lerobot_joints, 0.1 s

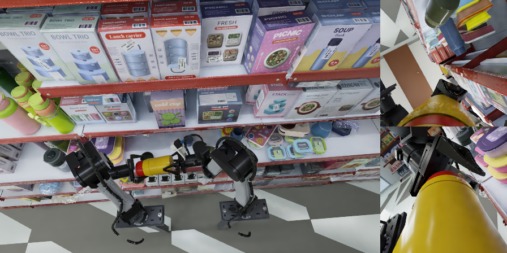R joints 38 111 27 67 -51 23, 210 103 274, -1 98 -19, 80 -10 -59, 81. L joints 37 113 43 -61 63 -16, 220 209 237, 30 -89 -34, 88 12 46, 93. Camera -119 -1 1181, 50 -1 -87, -5 -100 -2
{"right_j1.pos": 38.4, "right_j2.pos": 110.8, "right_j3.pos": 27.0, "right_j4.pos": 66.5, "right_j5.pos": -50.9, "right_j6.pos": 23.0, "right_grip.pos": 87, "left_j1.pos": 36.9, "left_j2.pos": 113.1, "left_j3.pos": 42.5, "left_j4.pos": -60.6, "left_j5.pos": 63.1, "left_j6.pos": -16.4, "left_grip.pos": 99}

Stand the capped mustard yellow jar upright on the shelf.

{"right_j1.pos": 38.4, "right_j2.pos": 111.0, "right_j3.pos": 26.8, "right_j4.pos": 68.9, "right_j5.pos": -50.9, "right_j6.pos": 23.0, "right_grip.pos": 65, "left_j1.pos": 37.2, "left_j2.pos": 98.6, "left_j3.pos": 36.5, "left_j4.pos": -52.9, "left_j5.pos": 58.3, "left_j6.pos": -31.2, "left_grip.pos": 100}
